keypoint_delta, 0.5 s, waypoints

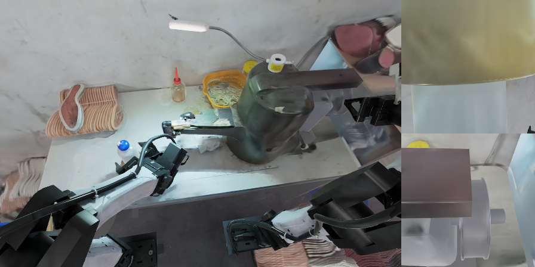R 455 395 334, -9 56 83, 99 -1 11, 92. L -222 601 260, -74 38 56, -62 -5 -78, 92. Camera 699, 2 87 50, 100 -3 0

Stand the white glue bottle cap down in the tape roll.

R500500500 L498495503502508498499497501
